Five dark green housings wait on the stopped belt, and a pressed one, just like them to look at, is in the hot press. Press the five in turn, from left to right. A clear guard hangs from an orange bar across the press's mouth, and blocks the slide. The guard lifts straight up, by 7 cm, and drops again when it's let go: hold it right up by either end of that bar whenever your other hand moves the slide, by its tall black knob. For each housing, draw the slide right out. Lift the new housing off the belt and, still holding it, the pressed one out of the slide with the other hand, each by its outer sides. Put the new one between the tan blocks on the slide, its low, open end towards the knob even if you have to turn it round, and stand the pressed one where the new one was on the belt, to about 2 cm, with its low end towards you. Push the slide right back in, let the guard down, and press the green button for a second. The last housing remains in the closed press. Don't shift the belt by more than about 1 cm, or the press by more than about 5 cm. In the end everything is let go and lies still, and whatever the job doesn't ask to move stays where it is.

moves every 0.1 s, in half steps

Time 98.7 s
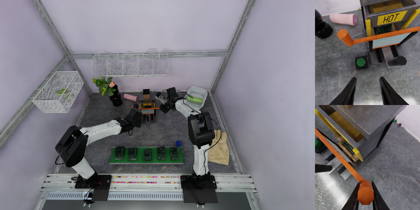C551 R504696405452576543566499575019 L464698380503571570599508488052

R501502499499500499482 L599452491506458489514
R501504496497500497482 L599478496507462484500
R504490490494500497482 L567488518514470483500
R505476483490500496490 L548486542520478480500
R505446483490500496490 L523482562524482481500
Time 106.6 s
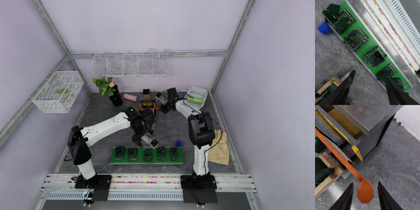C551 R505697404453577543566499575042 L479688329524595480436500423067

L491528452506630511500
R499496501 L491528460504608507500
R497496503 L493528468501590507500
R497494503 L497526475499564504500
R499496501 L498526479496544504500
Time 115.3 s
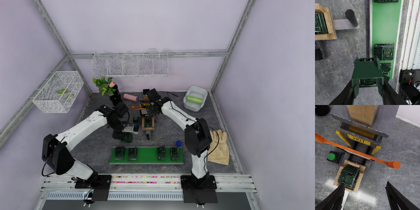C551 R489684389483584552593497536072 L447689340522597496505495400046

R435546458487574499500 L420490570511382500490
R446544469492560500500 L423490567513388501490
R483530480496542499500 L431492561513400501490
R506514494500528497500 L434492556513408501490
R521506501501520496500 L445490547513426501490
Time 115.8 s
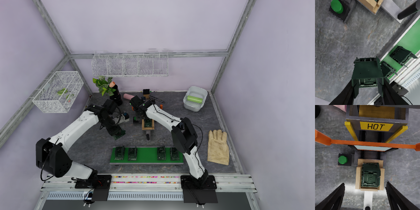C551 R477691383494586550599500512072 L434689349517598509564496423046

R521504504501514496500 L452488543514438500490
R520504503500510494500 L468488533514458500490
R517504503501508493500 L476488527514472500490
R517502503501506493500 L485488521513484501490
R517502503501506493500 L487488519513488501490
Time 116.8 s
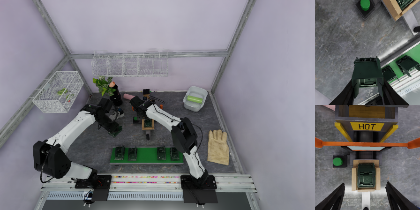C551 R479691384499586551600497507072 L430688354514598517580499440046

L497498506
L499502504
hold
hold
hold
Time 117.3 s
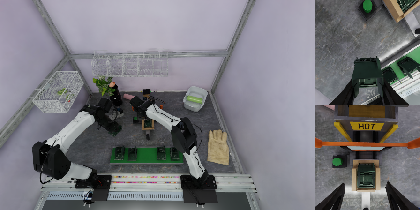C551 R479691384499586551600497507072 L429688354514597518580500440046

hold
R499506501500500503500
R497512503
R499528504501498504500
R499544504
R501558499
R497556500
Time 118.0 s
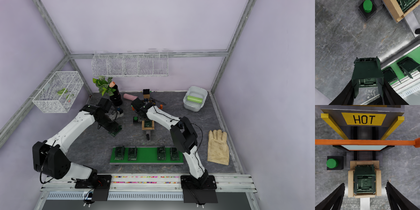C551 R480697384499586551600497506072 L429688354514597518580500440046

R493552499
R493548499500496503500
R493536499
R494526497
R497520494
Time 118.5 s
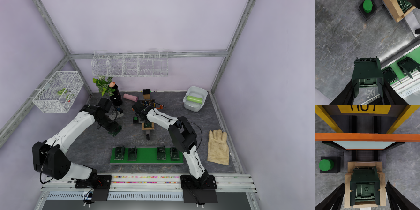C551 R480702385498586552600498506072 L429688354514597518580500440046

R499516493
R499516493
R499514493
R500514492
R500512492
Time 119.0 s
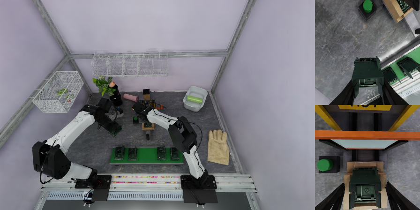C551 R480704385498586552600498507072 L429688354514597518580500440046

R499508493
hold
hold
hold
hold
hold
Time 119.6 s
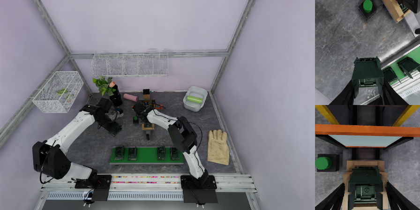C551 R480705384498586551600498508072 L429688354514597518580500440046

R500498500500500500460
R500496500500500500460
R500496500500500500460
R500496500500500500460
R500496500500500500460
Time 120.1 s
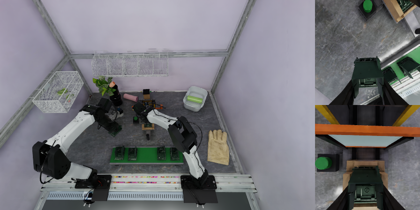C551 R480705384498586551600498508046 L429688354514597518580500440046

R500496500500500500460
hold
R501498499
R503484497499500499490
R504470496497500497490
R504440496
R503412500
R507394493501502499490
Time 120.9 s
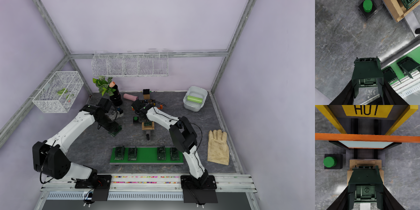C551 R480698384498587549600497508046 L429688354514597518580500440046

R513384484500504497490
R515394453501508499490
R519400429507512501490
R521432381506514500490
R524456353506516500490
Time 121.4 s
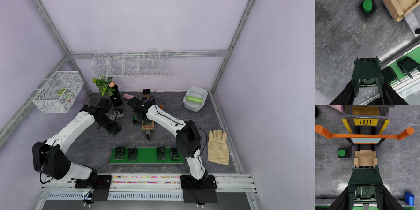C551 R480682372499587550600497507046 L429688354514597518580500440046

R528476334504518499490 L500500503
R528486331504520499490 L500500503501498501490
R524486341506520500490 L511500514501488501490
R521486350507518501490 L523500525503478503490
R512488377509516506490 L554500542504466501490
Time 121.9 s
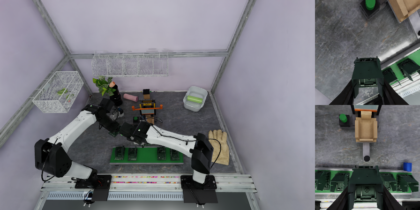C551 R480681336500587548600496506046 L430690355511598516584500445046

R506492400509514508490 L584494557507458501490
R502508443509514508490 L611490570508450500490
R503520475509512508490 L625492575508442500490
R506538500509512508490 L631496572507438501490
R503546508509510508490 L629500565504436501490
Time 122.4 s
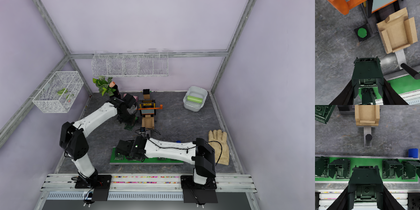C551 R480687324500588548600497504046 L455692368504598519595502467046

R500548511509508508490 L619500555503438503490
R497548511510506507490 L608500550501442504490
R502546510509504506490 L592496543504454501490
R504544510509504503490 L580496539506464500490
R506530511509504503490 L545498519504474501490
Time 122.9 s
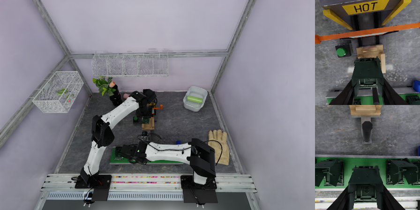C551 R481697323500587548600498503046 L478693380501598522600501492046

R504518510508504500490 L521500510503482503490
R504506510508504500490 L501508496501490504490
R504502510507504499490 L499512499501494504490
R507502510507504499490 L500518500
R509502508506504497490 L501520501
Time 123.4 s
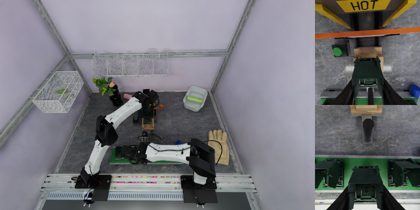C551 R480699324499587549600500503046 L480695381499598521600502499046

R509502508507504496490 L506522503506498500490
R509502508507504496490 L506516506507498499490
R509502508506504497490 L507506507510498498490
R507504507 L509496508511500497490
R506504503 L510490507511500497490
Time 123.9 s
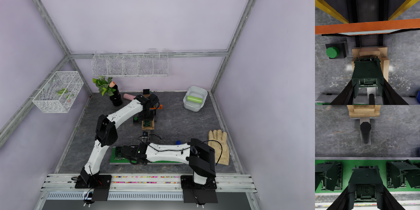C551 R481699324500586551600499502046 L480702380497598519600504499046

L507492507510500496490
L507492507508500497490
L507492507508500497490
L509492506508500497490
L509492506507500499490
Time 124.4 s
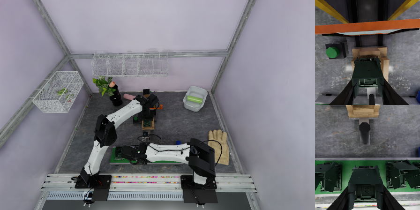C551 R482699325501586552600498501046 L480702380497598520600503499046

L510492504507500499490
L510492504507500499490
L507492507507500499490
L504494504
L503492500
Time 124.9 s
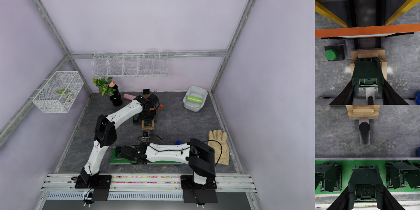C551 R482699325501586552600498501046 L481703381498597523600502499046

L500492497
L499492496
L497492497
L497492497
L497492497
L497492497
L497494497
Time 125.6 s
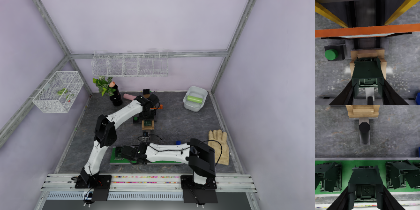C551 R482699325501586552600498501046 L481702381498597523600502499046

L499494499
hold
hold
hold
hold
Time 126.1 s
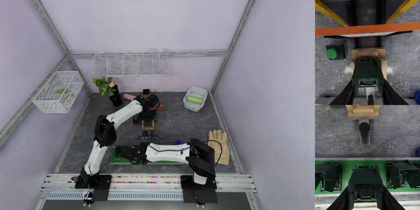C551 R482699325501586552600498501046 L480702381498597523600503499046

hold
L501500504503498500490
L504500504504496499490
L506500503504496499490
L507500501504496499490
L507500499
L506502497
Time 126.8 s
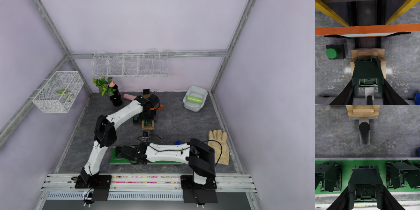C551 R482699325501586552600498501046 L481702381497597524600503501046

L504502499
hold
hold
hold
R499500499
R497502500 L500504500
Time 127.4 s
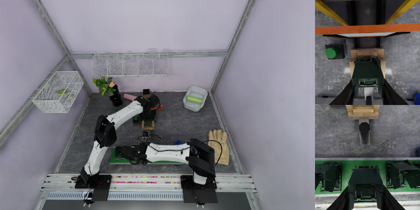C551 R482699325501586552600498501046 L481702381497597524600502502046

R499506499500498503490 L500506500
R499508499 L500506500
R499512499 L501508501
R496510501 L501510501
R496514501 L501510501
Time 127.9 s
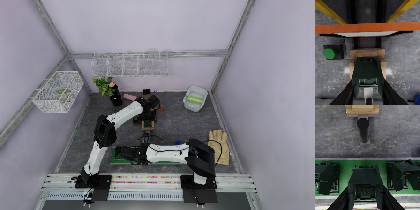C551 R482702325501586552600499501046 L481703380497597525600502502046

R494518500 L500512500
R496520499 L500512500
R494520500 L501512501
R497520500 L501510501
R496518499 L501508501
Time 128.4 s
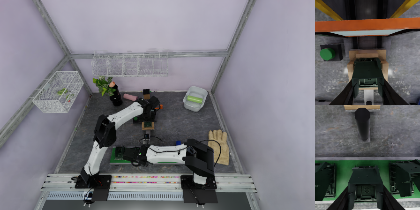C551 R482706324500586552600499501046 L481706380497597525600502502046

R496512499 L500508500
R494510500 L501504501
R497506500 L501504501
R497504500
hold
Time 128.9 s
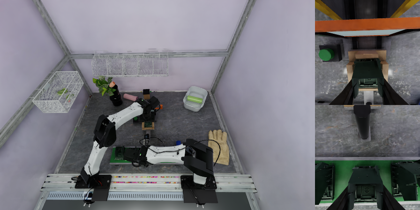C551 R482707324500586552600499501045 L481706381498597525600502502046

hold
hold
hold
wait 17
R500500500500500500519
R500500500500500500519
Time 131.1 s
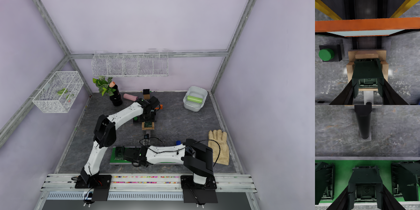C551 R482708324500586552600499502054 L481706381498597525600502502046

R500500500500500500518
hold
R503488500500500497500
R504474499
R504450499 L499502499500500500515
R504430499 L499502499500500500515
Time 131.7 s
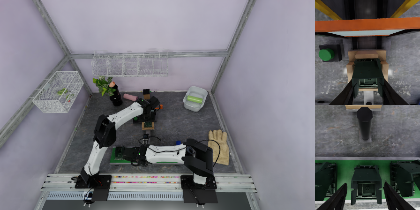C551 R482706324500586551600498502064 L481706381498597525600502502046

R508418500500498500500 L501502499500500500514
R516410501501494501500
R536418524501478504500 L500502497
R549428545504464507500 L499500496
R577444581506446508500 L497488494499500501500
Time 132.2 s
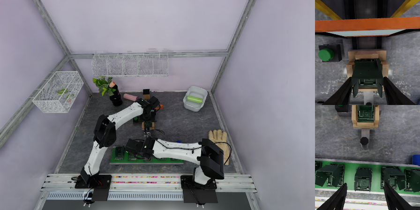C551 R486691330493585552599501511064 L481706381498597525600502502059

R589462601506432508500 L497472494
R592466629511422508500 L496444496499500501500
R583464646518414510500 L497418497
R569464663523416508500 L501398493511496500500
R557464671524418507500 L497398483518494501500
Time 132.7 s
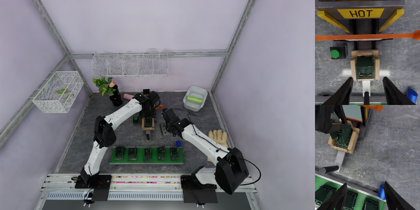C551 R514687360477584549593504537064 L483694382500596529600500502059

R513464670523420505486 L494418452535488504500
R480458668524422510486 L497412432557482499500
R451454650523428511492 L492428400568480497500
R443456632521438513500 L500444391576480491500
R444466605520454511500 L506482391569484489500
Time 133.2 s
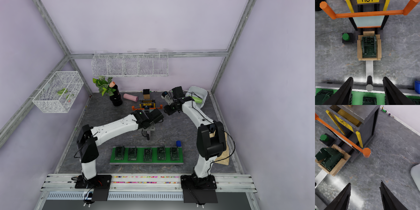C551 R514684395459580545574500567050 L482689358493584553600506503059

R448478584517468508500 L510508395561486490500
R457502553513480507500 L520524425547490487500
R461516537510486507500 L528530446535494481500
R463530526507490507500 L521522496525494480500
R459536524506492508500 L512522534520492483500
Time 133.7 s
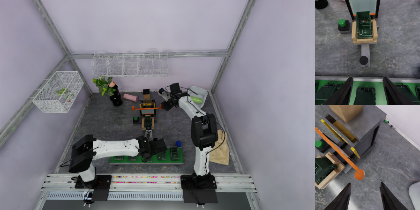C551 R510687404455578544568498573050 L485700340495573568600505501059

R459538519504492507492 L501520557514492489500
R463538512500494506492 L494526564511492494500
R472524506500496506500 L488526552507494501481
R480512503501496507500 L488524538504498507481
R486500503503498506500 L492510523504500507489
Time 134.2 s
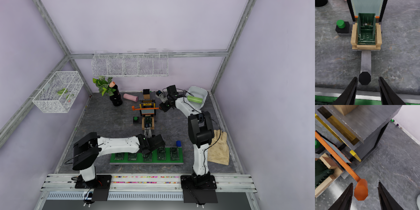C551 R505694406454578543566498575043 L484705348495571570600500506042

R487498502503498506500 L493502516504500504500
R487500502501498507500 L493500510
R487500502501498507500 L492500511503500506500
R489500500500498506460 L492500511503498506500
R490500499499498504460 L492500511503498506500
